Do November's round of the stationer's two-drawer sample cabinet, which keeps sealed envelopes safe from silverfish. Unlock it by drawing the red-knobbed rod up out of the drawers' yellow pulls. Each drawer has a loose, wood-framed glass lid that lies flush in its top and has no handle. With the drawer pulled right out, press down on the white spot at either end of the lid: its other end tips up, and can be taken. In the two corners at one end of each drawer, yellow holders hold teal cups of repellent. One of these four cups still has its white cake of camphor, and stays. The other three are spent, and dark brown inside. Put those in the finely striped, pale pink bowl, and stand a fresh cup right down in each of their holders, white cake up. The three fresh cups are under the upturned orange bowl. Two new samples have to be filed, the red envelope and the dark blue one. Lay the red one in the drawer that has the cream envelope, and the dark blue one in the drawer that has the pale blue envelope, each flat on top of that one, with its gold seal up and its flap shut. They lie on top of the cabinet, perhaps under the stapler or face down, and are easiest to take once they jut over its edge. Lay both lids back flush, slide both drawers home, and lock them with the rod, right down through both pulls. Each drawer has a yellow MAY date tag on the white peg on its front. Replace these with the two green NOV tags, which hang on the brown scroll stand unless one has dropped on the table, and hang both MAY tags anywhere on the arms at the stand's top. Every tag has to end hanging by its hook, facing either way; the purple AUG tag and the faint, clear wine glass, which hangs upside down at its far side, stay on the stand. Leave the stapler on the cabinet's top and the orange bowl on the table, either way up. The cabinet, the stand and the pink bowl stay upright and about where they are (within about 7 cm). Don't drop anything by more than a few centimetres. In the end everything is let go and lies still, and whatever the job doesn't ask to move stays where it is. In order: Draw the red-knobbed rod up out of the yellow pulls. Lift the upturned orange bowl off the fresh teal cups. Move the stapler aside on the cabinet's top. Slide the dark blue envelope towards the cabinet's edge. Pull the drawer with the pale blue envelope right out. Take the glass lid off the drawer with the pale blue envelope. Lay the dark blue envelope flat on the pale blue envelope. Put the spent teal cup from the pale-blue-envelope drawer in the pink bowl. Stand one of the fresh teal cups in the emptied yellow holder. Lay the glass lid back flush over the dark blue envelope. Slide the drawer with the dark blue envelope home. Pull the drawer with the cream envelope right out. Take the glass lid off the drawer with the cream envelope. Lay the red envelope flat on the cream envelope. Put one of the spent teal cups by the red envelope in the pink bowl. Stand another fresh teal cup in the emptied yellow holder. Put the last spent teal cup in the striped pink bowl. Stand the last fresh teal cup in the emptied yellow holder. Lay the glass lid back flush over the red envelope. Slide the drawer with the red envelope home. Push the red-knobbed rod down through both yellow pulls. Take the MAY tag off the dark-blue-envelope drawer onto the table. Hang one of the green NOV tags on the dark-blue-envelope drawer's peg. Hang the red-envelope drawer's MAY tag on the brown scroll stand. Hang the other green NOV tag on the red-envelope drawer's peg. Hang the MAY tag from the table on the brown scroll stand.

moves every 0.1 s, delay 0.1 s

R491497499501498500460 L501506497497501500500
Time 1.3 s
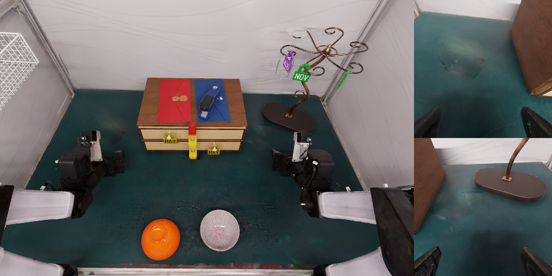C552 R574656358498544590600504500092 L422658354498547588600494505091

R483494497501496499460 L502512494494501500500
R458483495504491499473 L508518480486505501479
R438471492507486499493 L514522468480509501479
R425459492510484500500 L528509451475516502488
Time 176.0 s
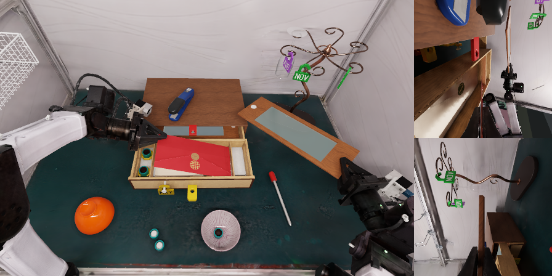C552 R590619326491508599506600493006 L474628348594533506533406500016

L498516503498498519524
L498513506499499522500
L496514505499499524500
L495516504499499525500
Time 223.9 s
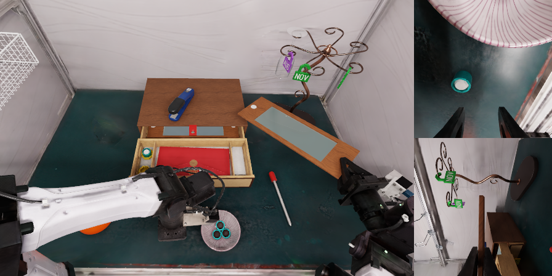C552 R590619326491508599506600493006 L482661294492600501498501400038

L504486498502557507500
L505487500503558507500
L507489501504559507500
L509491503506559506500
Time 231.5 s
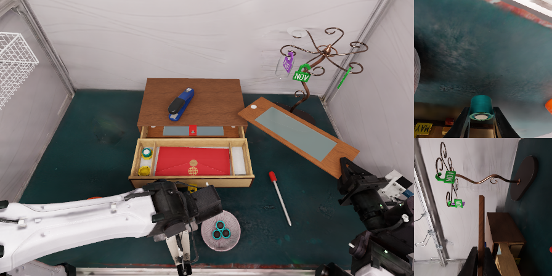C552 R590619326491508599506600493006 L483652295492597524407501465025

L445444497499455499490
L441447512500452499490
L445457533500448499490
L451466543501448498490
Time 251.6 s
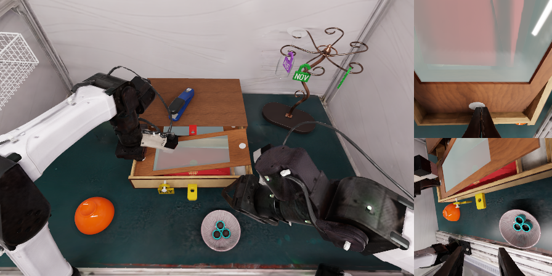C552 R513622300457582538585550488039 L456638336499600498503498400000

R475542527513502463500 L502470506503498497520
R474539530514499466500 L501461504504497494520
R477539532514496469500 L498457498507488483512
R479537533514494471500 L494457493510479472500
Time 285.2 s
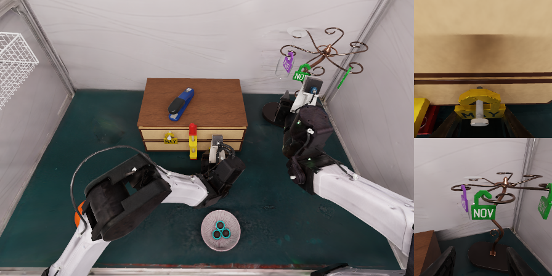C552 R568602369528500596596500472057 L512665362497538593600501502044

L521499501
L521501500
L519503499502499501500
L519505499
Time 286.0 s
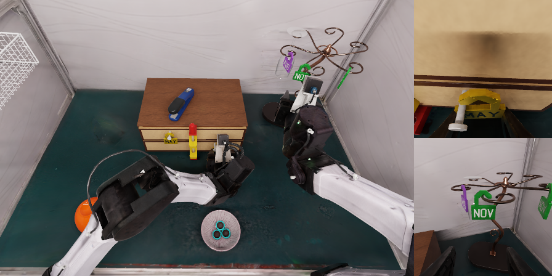C552 R568602369528500596596500472058 L515664363492536593600502508044

L519504497499505499500
L519504497499505499500
L519504497499506499500
L519504497499506498500
L519504497499507498500
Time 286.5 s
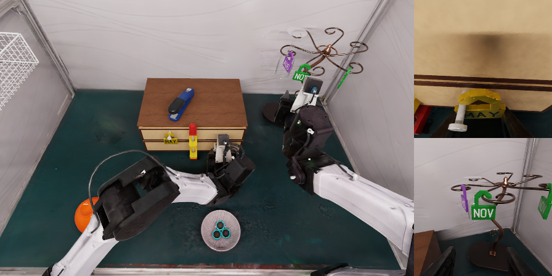C552 R568602369528500596596500472058 L515664363490535593600502509044

L519504497499507498500
L519504497499506498500
L519504497499507498500
L519504497499507498500
L515503497499507498500
L512502498499507498500
L508504498499507498500
L503505498499506498500
L505507498498506499500
L507510497497506500500
L510510497497506501500
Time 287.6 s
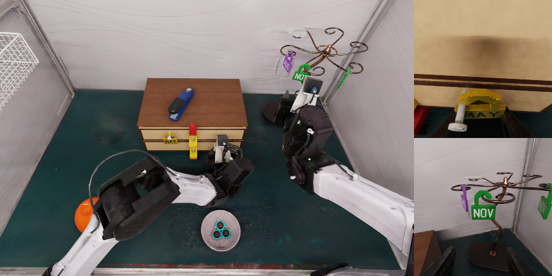C552 R568602369528500596596500472058 L515664363492534594600500509044

L513511497497506501500
L513511497497506501500
L512511497497506501500
L513511497497506501500
L513511497497506501500
L512511497497506501500
L512511497497506501500
L512511497497505501500
L512511497497505501500
L512510497497506501500
L512510497496506501500
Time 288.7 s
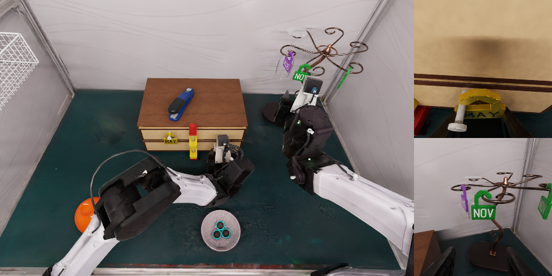C552 R568602369528500596596500472058 L515664364491533594600500509044

L512510496496506501500
L512510497496506501500
L512510497496506501500
L509508497496506500500
L505507497496507500500
L502506497496507500500
L498505497496506500500
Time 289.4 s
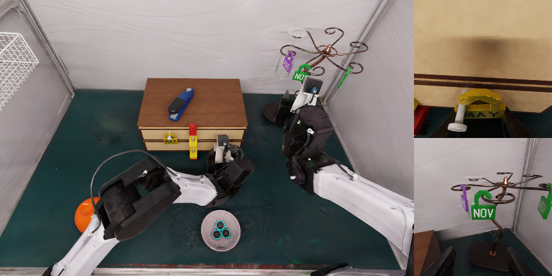C552 R568602369528500596596500472058 L515664364491533594600500509044

L498505497496506500500
L498505497496505501500
L492502498497501503500
L486502498498498504500
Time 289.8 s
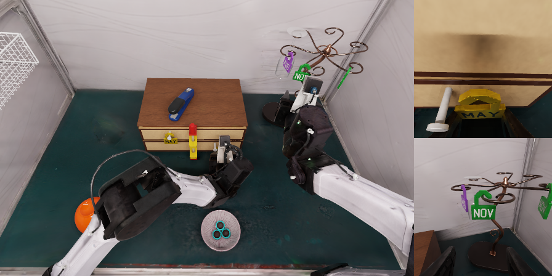C552 R568602369528500596596500472058 L520666363501535594600496500044

L483502498498497505500
L482501498499496505500
L483501498499496505500
L486500499499496505500
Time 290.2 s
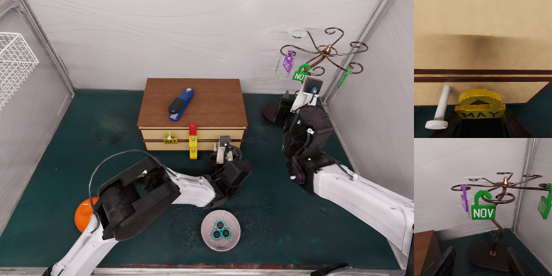C552 R568602369528500596596500472058 L519666362501536593600497500044

L490500499500497504500
L492501500500497503500
L494502500
L496501501
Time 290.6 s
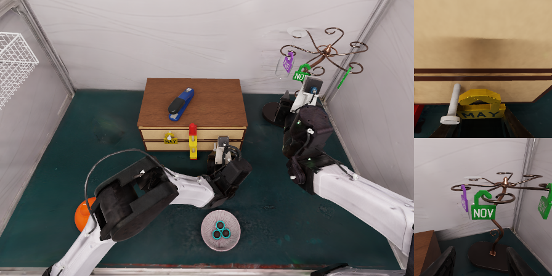C552 R568602369528500596596500472058 L517666362498536593600500502044

L498501501
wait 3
L501502500
L503502500
L507503499
L510504499
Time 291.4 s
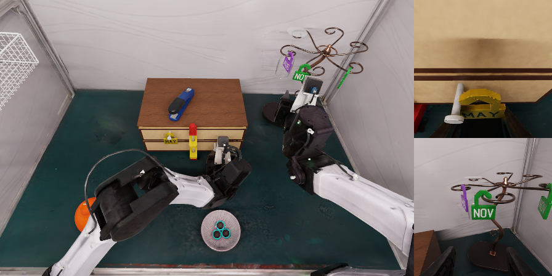C552 R568602369528500596596500472058 L516666362497536593600501503044

L513504500
L515506500
L512508500
L512508500
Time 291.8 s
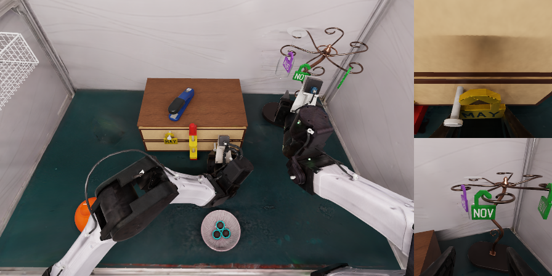C552 R568602369528500596596500472058 L516665363495536593600502504044

L511505493
L510503486500501498500
L510507475495502499500
L508512466491503499500
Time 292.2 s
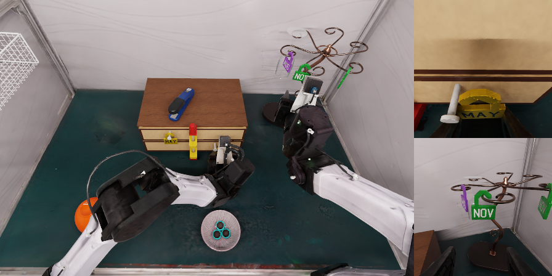C552 R568602369528500596596500472058 L518666360496537593600502504044

L489509455479503498500
L473504448469502494500
L458494442458497490500
L452490437452493487500
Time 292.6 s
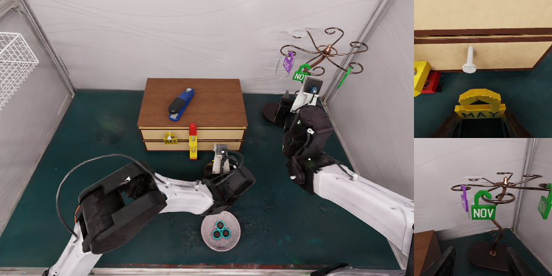C552 R568602369528500596596500472058 L512664347499557582600500501044

L448497437448486487500
L446507433444482490500
L452516437444479493500
L461514442446477493500
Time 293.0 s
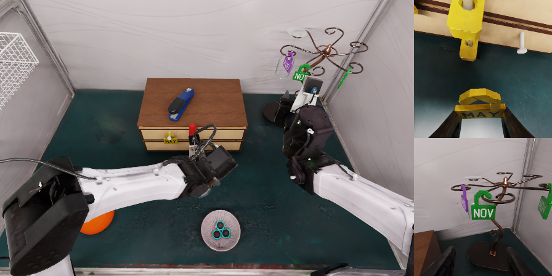C552 R568602369528500596596500472058 L496659334499587550598490520044

L473511454454476493500
L480510462461477494500
L489511471470483497500
L494514476476488499500
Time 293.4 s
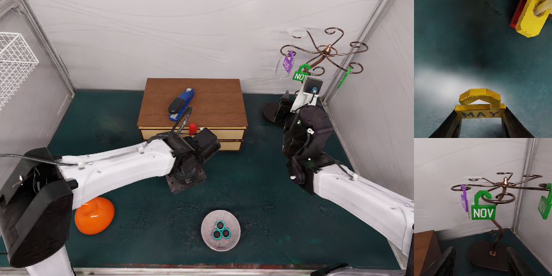C552 R568602369528500596596500472058 L488658327499598518590493544044

L498514480482493501500
L500511484487496501500
L502508489491497501500
L502507492493498501500
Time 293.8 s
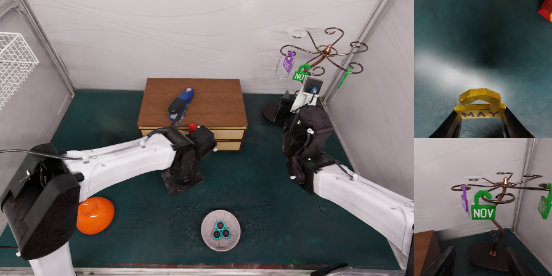C552 R568602369528500596596500472058 L487660324499600508587497548044

L502507493493498501500
L502508493493499501500
L501507494494499501500
L499505495496499501500
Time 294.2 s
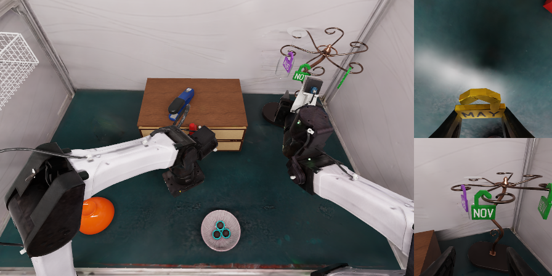C552 R568602369528500596596500472058 L488662323498600504587500549044

L499501497
hold
hold
hold
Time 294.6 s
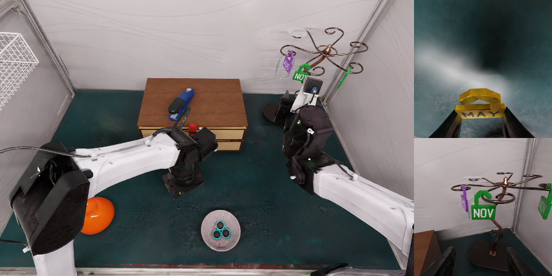C552 R568602369528500596596500472058 L487662322497600502587501550044

hold
R501500507 L502508502501500499500
R502499514500498500500 L503516504
R505499525 L502522503
R507501533 L499527500
R507504537 L498524497
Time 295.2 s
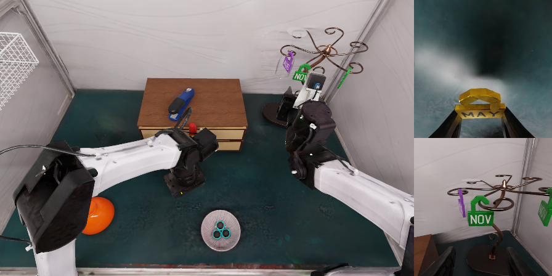C552 R571601374529499596596500471058 L488666323498600502586501550044

R507504537 L499519498
R504502532 L500515499
R502503526499498499500 L499514499
R500504520 L498512498
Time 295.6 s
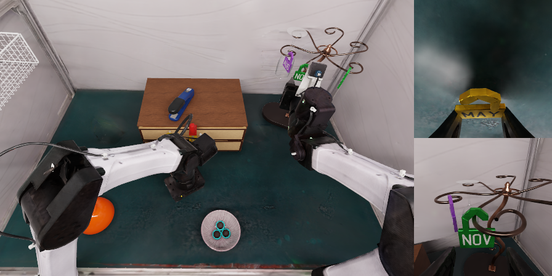C552 R574601384529499596596500471058 L488670323499600503586500550044

R500505517 L498510497
R499506512 L498508497499501501514
R499507509 L497508497499501501512
R498507506 L497507497499501501508
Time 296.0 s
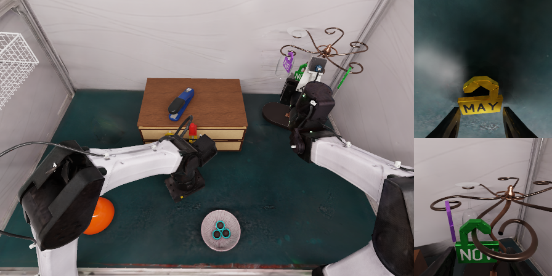C552 R575600386528499596596500472058 L488670323499600503586500550056

R498507506 L497507497
R498507506 L498506497
R498507506 L498504498
R499506505499500500495 L500494499
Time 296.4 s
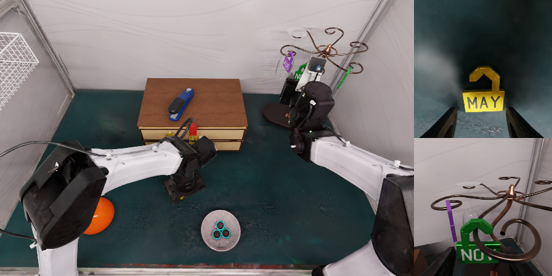C552 R574601387528500596596500472058 L487672322498600502586501550056

R499504502499500500495 L501484499499503500500
R500500501500500500491 L494472495501507496500
R500498500501500500491 L488460493503512492500
R500499500501500500491 L467450483506517487500
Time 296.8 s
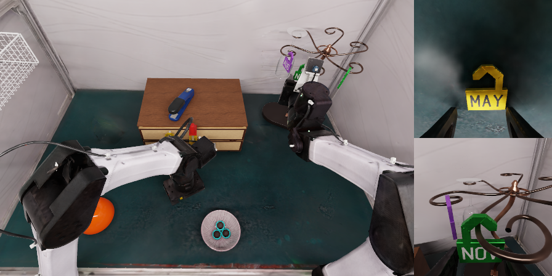C552 R574602388528501596596500472046 L485669321499600501589501546056

R500499500500500500491 L450444475509521484500
R500499500501500500491 L441444473514526483500
R500500500500500500495 L443446477518530483500
R500499500500500500495 L447446484525533485500
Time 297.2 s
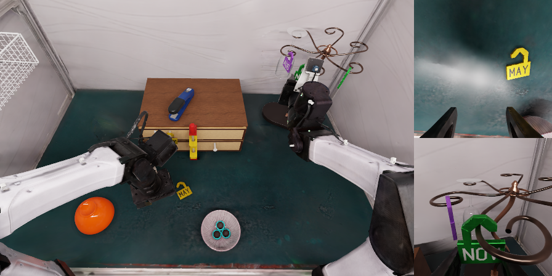C552 R574602388528501596596500472043 L465653313516598510594481530056

R500499500500500500495 L448446488530536488500
R500497500500500500506 L448444496536536495500
R500495500 L449442503541535501500
R500491500 L451444511542532510500
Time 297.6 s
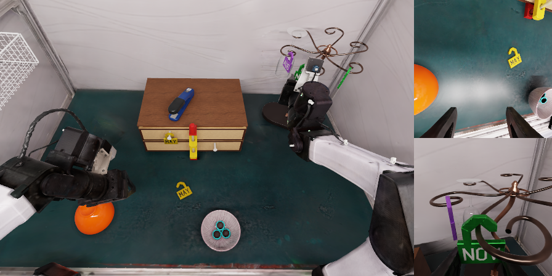C552 R574602388527500596596500473043 L444635313530588537595468499056

R500488499 L454445516542529516500
R500490499 L465450519537525518500
R500492498 L474449521534522518500
R500494497 L486456519528518515500
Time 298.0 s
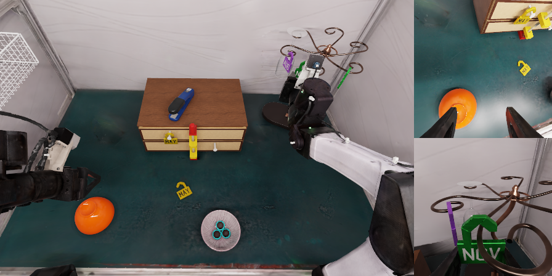C552 R574600389527501596596500473043 L428625316526578557596485476056

R500494497 L492462517523514512500
R500493497 L499469512518510508500
R500493497 L502473510515508505500
R500492497 L503475508513505503500
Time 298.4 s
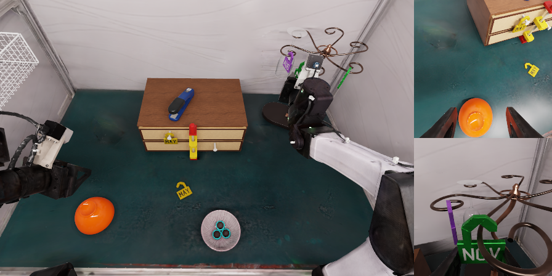C552 R574601389527502596596499473043 L426622319526574563594495467056

R500492497 L503476508512504502500
R500492497 L502476507511503502500
R500493498 L502477507510503502500
R500496499 L502479506509502501500
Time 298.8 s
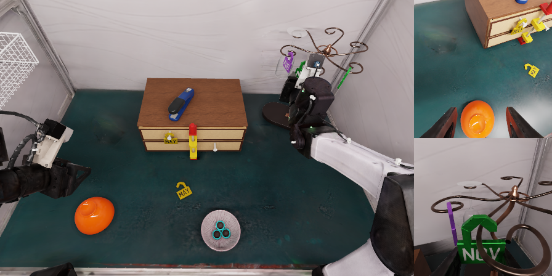C552 R574599388527501596596499473043 L426620319526572565594497465056

L501486504506502501500
L501494502
hold
hold
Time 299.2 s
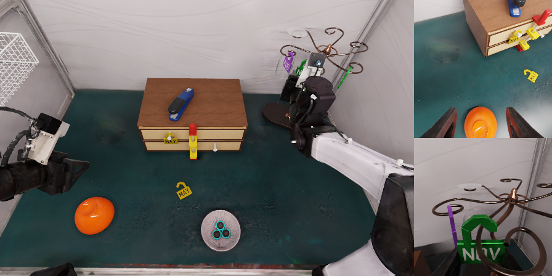C552 R574599388527501596596500473043 L426615320527567569593501463056

hold
hold
R500502500
R500502500
R500502500
R500502500
R500502500
hold
R500502500
R500502500
R500502500
R500502500
hold
R500502500
R500502500
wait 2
R497502501
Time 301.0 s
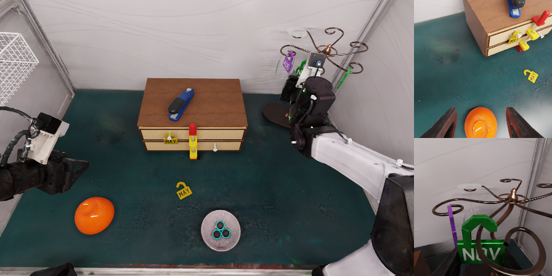C552 R574599388527500596596500473043 L426615320527567569593501463056

R494502502500501500500
R491503503
R488503504
R485502505
R485501506
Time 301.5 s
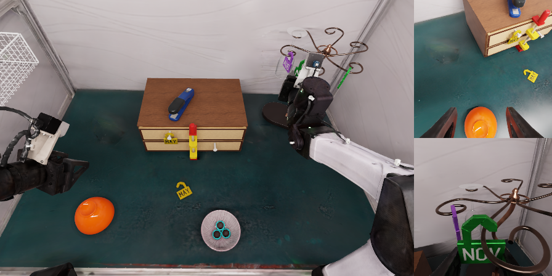C552 R572599388527500596596500473043 L426615320527567569593501463056

R488501507501501500500
R491501507
R494509506
R496516505
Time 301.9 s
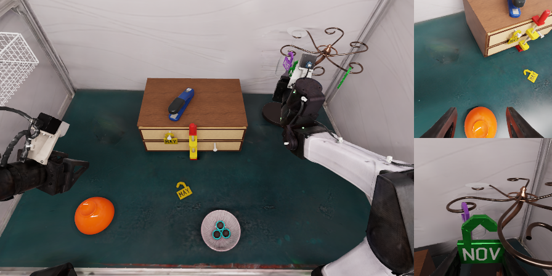C552 R569600389527499596596500473043 L426615320527567569593501463056

R497520504
R498525503
R497525502497500500500
R497522502
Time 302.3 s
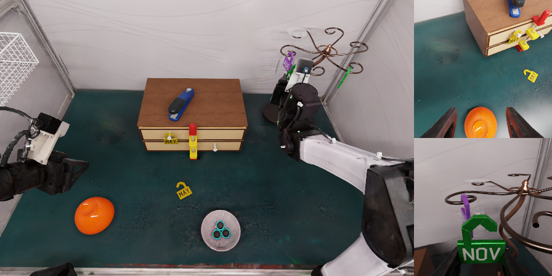C552 R569605389528499596596501472043 L426615320527567569593501463056

R497515502
R497512503
R496510493498501500500
R495510483498502500500
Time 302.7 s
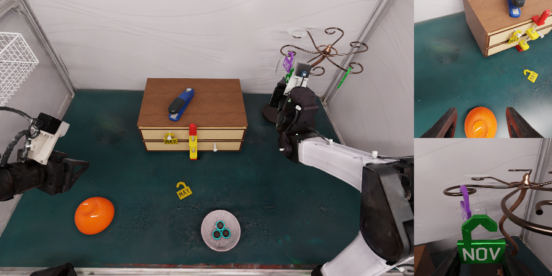C552 R569606389528498596596501472043 L426615320527567569593501463056

R489515465497502501500
R484509452497502502500
R469513450495499503500
R457523457492497504500
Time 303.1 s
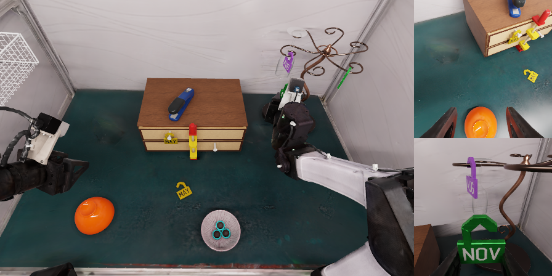C552 R563612376526503596596499474043 L426615320527567569593501463056

R445539462487496503500
R441551464482496501500
R440552463482496499500
R441551463483496497500
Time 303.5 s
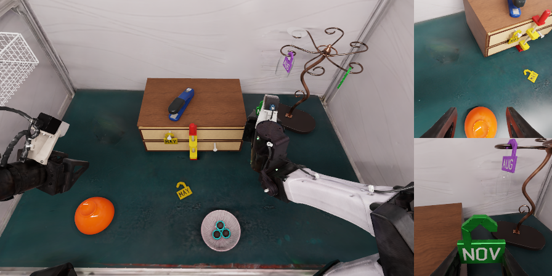C552 R540622364515514598599499485043 L426615320527567569593501463056

R443556466484497495500
R443561468485497494500
R448564472488497493500
R451564475490496493500
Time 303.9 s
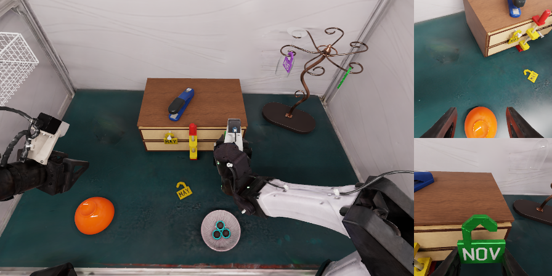C552 R518639353506528596600493496043 L426615320527567569593501463056

R464564482492497492500
R472561487494497493500
R485547500497500495500
R492534511
